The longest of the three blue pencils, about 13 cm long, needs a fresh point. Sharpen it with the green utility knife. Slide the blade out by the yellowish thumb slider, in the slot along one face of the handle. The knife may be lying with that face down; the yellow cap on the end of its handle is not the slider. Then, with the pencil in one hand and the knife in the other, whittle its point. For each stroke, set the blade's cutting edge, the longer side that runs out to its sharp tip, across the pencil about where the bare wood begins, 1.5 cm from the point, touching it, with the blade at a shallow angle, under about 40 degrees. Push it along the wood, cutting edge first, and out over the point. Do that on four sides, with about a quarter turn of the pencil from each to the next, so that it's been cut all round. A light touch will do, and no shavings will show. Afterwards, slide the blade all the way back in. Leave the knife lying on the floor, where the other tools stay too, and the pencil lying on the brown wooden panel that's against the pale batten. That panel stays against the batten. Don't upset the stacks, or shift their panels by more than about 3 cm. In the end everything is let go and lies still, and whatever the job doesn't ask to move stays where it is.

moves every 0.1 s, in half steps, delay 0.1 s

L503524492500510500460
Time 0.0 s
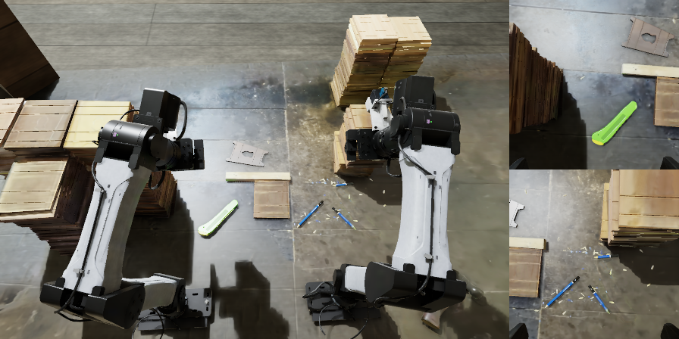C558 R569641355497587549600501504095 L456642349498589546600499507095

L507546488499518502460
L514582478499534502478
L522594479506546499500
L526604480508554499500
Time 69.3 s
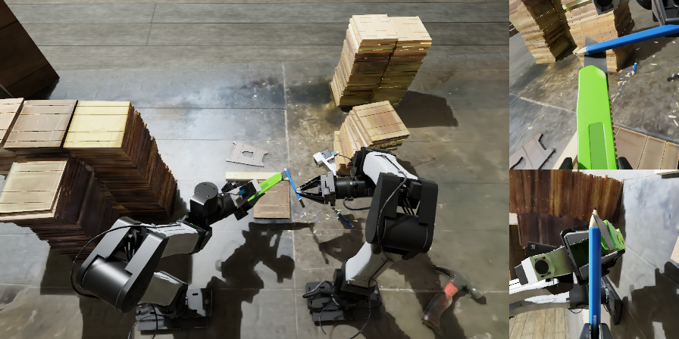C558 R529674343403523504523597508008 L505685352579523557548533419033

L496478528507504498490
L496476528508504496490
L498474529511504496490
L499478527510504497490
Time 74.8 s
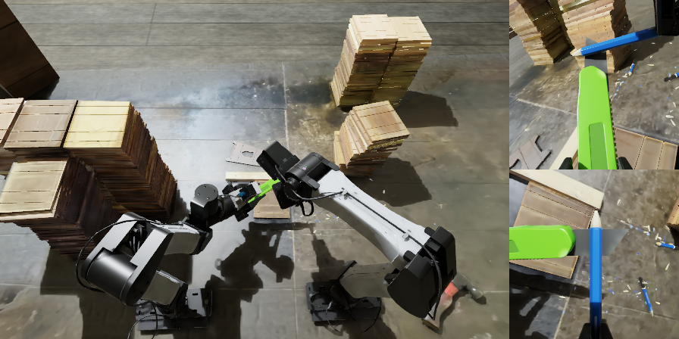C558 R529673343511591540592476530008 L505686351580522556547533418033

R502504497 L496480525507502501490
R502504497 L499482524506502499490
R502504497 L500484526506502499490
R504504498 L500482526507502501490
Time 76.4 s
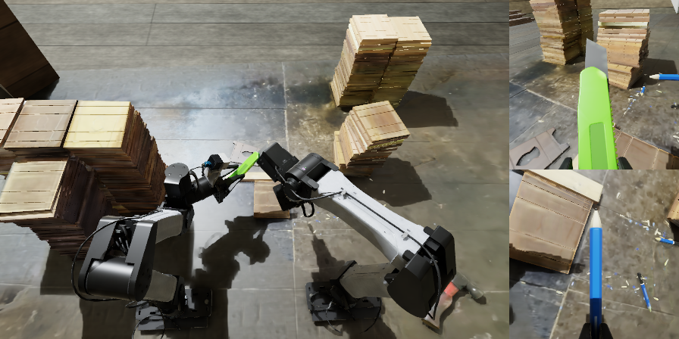C558 R530674342513592538592475531008 L490675361583514553554500416033

R475546529494478511493 L508434476414508451490
R457588545487460520493 L514430478414506451490
R438618556482446529493 L518424481415504449490
R425632563482438536493 L524422483415504449490
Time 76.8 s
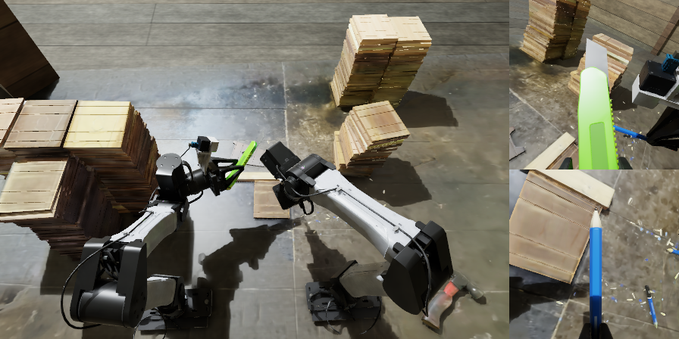C558 R529683346507594534590479539008 L491663359588511547547458422033

R414634568487436543493 L528420484418504449490
R424618552496448538493 L534416483418504449490
R437602535502462530493 L535412484421504448490
R453562521507476523493 L530418488430502456490
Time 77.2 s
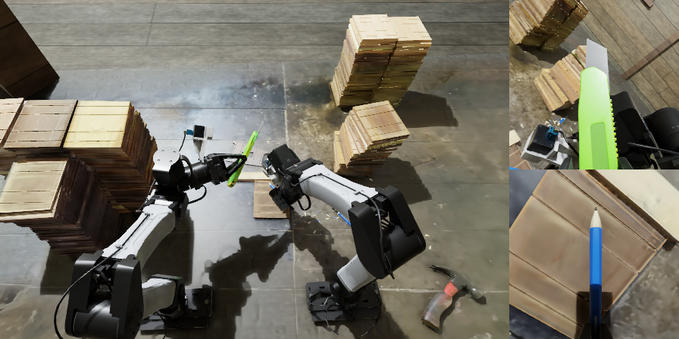C558 R523707353490597522581495559008 L494651357590505543530423444033

R462534519508484519493 L523428493438500462490
R473514515508490516493 L517448498454498471490
R482514504501494511493 L512462501465496480490
R488512499498494509493 L508474503477496487490
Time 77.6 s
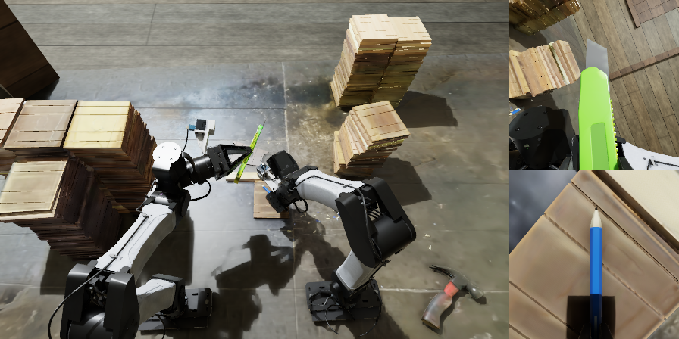C558 R519713356483595525577497564008 L498642355592500540514406468033

R491510495497496508493 L505476504488496493490
R493510492495496506493 L503478502495496496490
R495508491495496506493 L503480502
R496508489493496505523 L504480501
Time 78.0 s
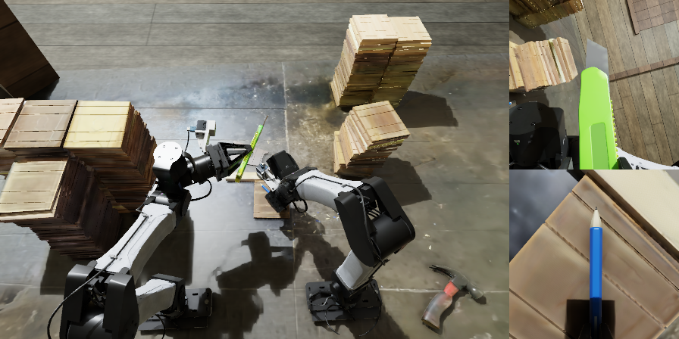C558 R518714357481595527576497565008 L498641355591500541510403476033

R496508489493496505523 L504480501
R496508489495496503519 L504482501
R496504492 L502490501
R498504493
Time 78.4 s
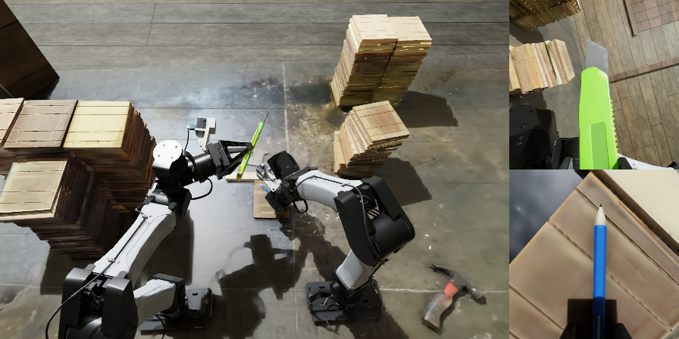C558 R518714356480595525576499565030 L499639355591499541510404475033

R499504494 L499504502
R499504494
R501504496
R501494496
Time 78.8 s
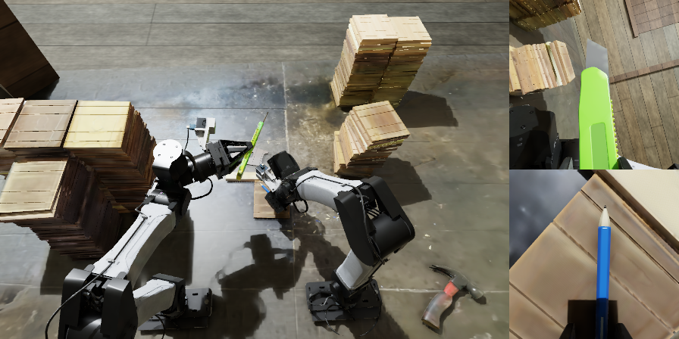C558 R517714356479594525575500566030 L499639355591499542510404476033

R501484496
R507458491
R511430486
R515388484502508514500
R515350491505514532500
R508348496505524549470
